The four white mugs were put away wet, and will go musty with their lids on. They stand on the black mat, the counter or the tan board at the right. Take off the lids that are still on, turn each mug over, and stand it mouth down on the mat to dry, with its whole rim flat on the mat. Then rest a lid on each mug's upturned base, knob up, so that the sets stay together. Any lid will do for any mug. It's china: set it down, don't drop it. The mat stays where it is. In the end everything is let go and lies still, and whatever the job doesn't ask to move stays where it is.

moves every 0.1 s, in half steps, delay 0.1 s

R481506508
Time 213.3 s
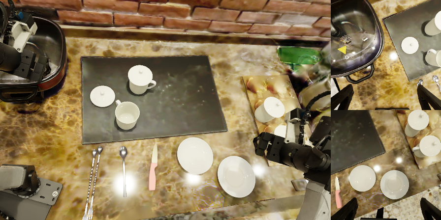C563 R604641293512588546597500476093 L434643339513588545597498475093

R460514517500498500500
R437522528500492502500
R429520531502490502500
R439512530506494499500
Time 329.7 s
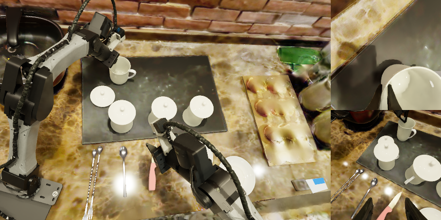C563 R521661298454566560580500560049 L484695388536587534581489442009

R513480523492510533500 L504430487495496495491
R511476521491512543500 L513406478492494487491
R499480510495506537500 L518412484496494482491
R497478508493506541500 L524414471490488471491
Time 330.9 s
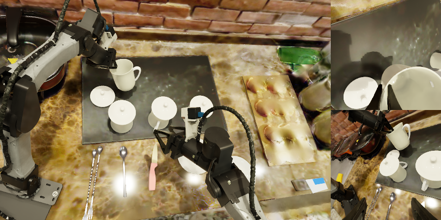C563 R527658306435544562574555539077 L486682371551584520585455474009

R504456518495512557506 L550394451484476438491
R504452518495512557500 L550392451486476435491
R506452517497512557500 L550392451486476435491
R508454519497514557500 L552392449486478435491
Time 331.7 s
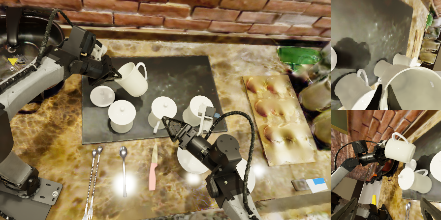C563 R530652312429516569541589521093 L492673355573565523562424517009

R515462522495516557500 L548384452488480435491
R517460522495518557500 L547382454490480435491
R519458524495518557500 L544380452492480435491
R519460524495518555500 L543382454494482436491
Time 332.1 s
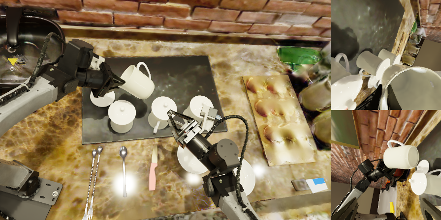C563 R531650314431503573518598513093 L497668346581552527542417536009

R519462522496518549500 L537382461497482442491
R516466518497516543500 L531386474501484447491
R508470517500512532500 L524392481507488457491
R500478516503510522500 L518400486512492464491
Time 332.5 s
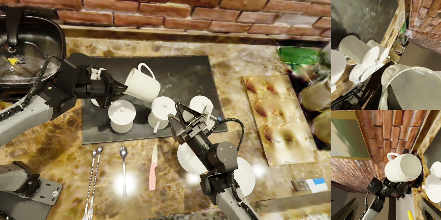C563 R533646318437492578497600508093 L501663339586541531522416549009

R498484516502508516500 L516406486514496470491
R496480515504506512500 L514410486517498474491
R498474514505506509500 L514414484519498475491
R496470515507506509500 L512416484519500475491
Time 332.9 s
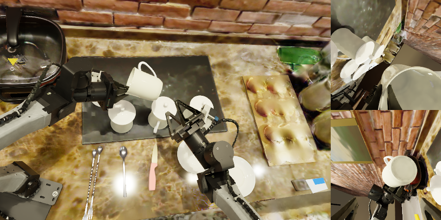C563 R532647320440491579491600505093 L503660337586537534515417553009

R494468515509506509500 L512416482519500475491
R498472512509506507500 L511418489521500477491
R501476508507506505500 L509418493522502479491
R502474504509504505500 L507420495524502479491
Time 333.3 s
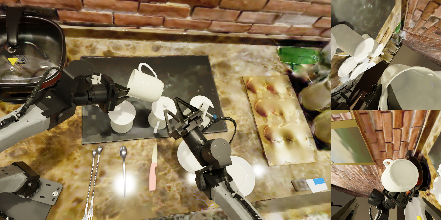C563 R531646322441490580490599504093 L503659334586537535513417555009

R502474504509504505500 L508422497524504479491
R500474502509504505500 L508422497524504479491
R500476502509504505500 L507422495524504479491
R500480502506502503500 L507426495522504481491
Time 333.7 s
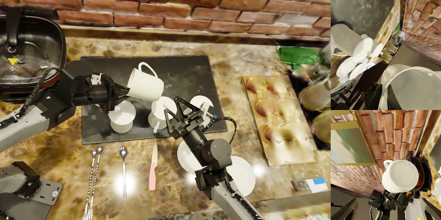C563 R531645322441489580489599506093 L503657335586535536511417554009

R502488502 L508442497518504484491
R502494502 L508462501513504488491
L506480501507504493491
L504490501
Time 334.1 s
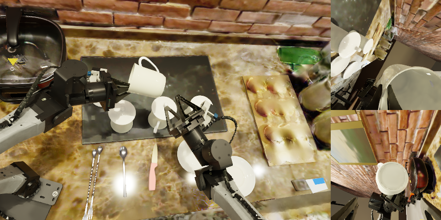C563 R531643322442486580487599509093 L504650334589526538506412547009

L502498502
hold
L501504504
L501504504
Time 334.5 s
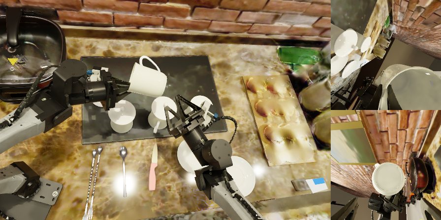C563 R531643322442486580487599509093 L504648334590524537505411546009

L501504504
L501504504
hold
hold
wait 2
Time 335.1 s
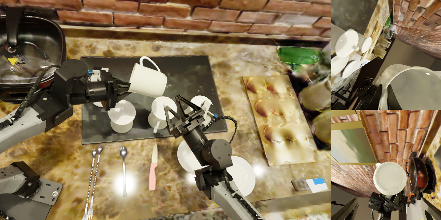C563 R531643322442486580487599509093 L505649334590525536506411546009

hold
R482500516
R466498533500502502500
R457496546
R457494542
R468484536502506502500
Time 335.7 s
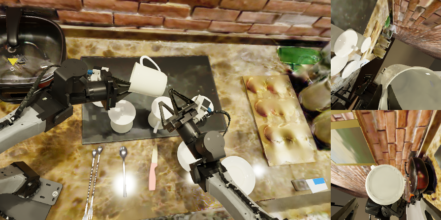C563 R524644329441488580488599506093 L505649334590524537505411546009

R481480525504506503500
R484484520504506501500
R486496518
R484498516
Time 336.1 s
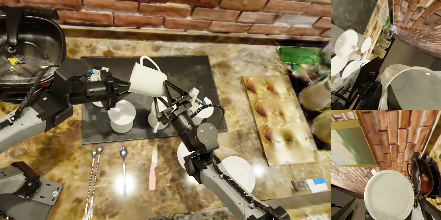C563 R521641332443486581486599508093 L505649334590525537505411546009

R486498514
R487498512
R491498509
R489500509
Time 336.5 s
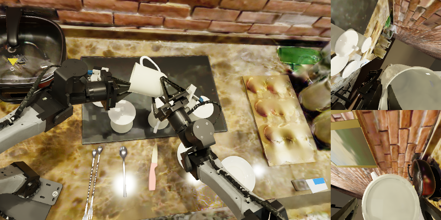C563 R519641335443485581486599508093 L505649334590525536506411546009

R487502510
R489504507
R493506505
R496506502
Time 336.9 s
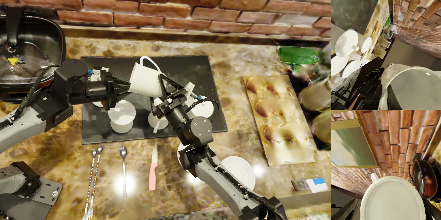C563 R518640336443485581486599508093 L505649334590525536506411546009

R498504502
R498506500
R498506500
R498506500
R498506500
R498506500
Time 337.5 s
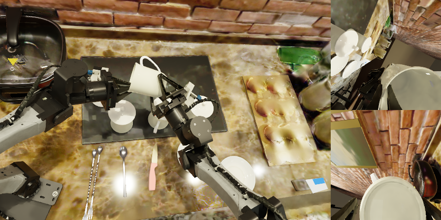C563 R518640336444485581486599509093 L505649334590525536506411546009

hold
hold
hold
hold
R500500500500500500460
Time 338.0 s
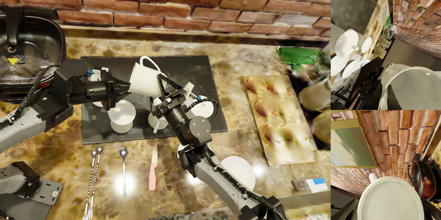C563 R518641336444485581487599509093 L505649334590525536506411546009

R500500500500500500460
R500500500500500500460
R500500500500500500460
R500500500500500500460
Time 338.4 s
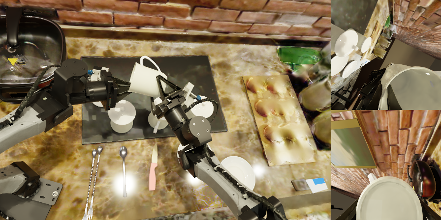C563 R518641336444486582487599508078 L505649334590525536506411546009

R522502497 L478496501500500500533
R542504495 L458492501500500500533
R541474503502498498490 L434498504505504507532
R538430511507496495490 L420514506508506515508
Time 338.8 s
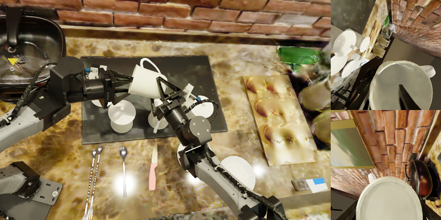C563 R519644336443489582488599505079 L502647335590523536505411545042

R525422509509496493490 L434518502508506515500
R504422514520488483490 L455546494509516525500
R490438517531482474490 L468574488511522535500
R485460522534476465490 L469590494514526543500
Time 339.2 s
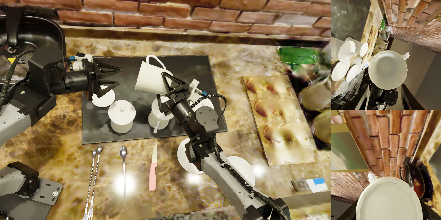C563 R522643341441497581498600502079 L492643338590523537511405530047

R485488528533476459490 L466598498516524544500
R485504526530476454490 L469602496516526546500
R482502520532476454490 L469602494518526546500
R482492520534474453490 L469598494518528546500
